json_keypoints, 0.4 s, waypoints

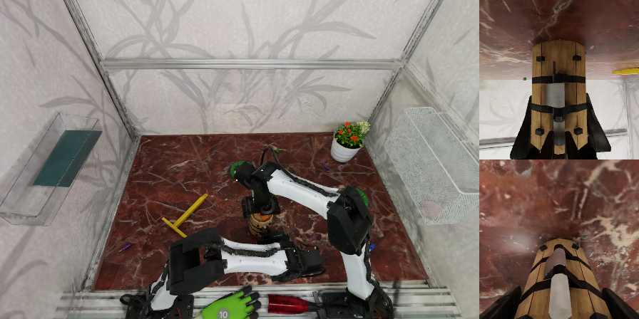R 274 -18 76, -1 0 -100, 14 -99 0, 79. L 206 -29 104, 85 16 -51, -18 98 1, 10. Camera -124 66 885, 63 -1 -78, -1 -100 1
{"right": {"points": [274.6, -17.3, 196.3, 266.9, 31.0, 76.2, 280.2, -66.8, 76.5]}, "left": {"points": [104.5, -49.0, 164.5, 203.5, -14.8, 104.0, 208.9, -44.1, 103.7]}}

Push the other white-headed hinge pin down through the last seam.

{"right": {"points": [274.3, -17.6, 196.4, 267.2, 27.3, 76.3, 279.5, -63.3, 76.6]}, "left": {"points": [104.6, -50.3, 151.8, 203.9, -17.9, 91.6, 208.5, -41.2, 91.2]}}
